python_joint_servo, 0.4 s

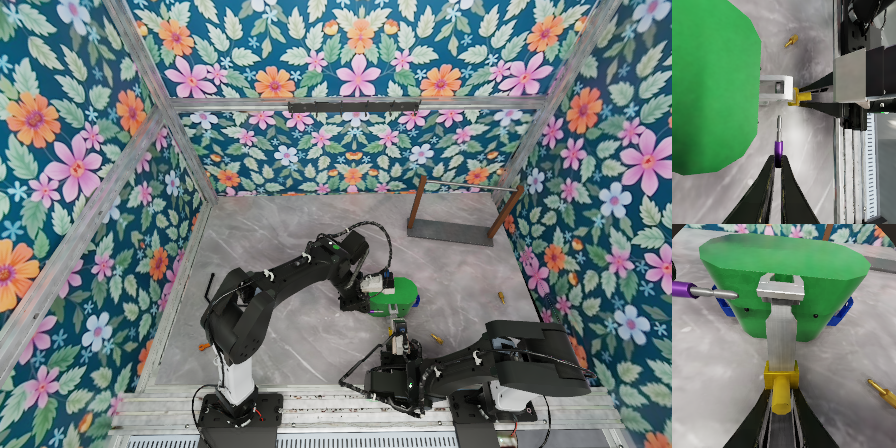R joints 85 95 31 -16 57 76, 161 -90 32, 83 1 -55, 4 -100 5, 19. L joints -42 105 78 -52 32 42, 219 -10 108, -24 -49 -84, -96 2 26, 7. Camera -114 71 888, 63 0 -78, -2 -100 -1
right.servo_j([1.478, 1.653, 0.535, -0.280, 0.999, 1.328])
right.gripper.move(0.019)
left.servo_j([-0.725, 1.839, 1.362, -0.911, 0.551, 0.741])
left.gripper.move(0.007)

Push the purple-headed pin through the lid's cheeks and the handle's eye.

right.servo_j([1.473, 1.707, 0.596, -0.343, 1.009, 1.453])
right.gripper.move(0.000)
left.gripper.move(0.000)
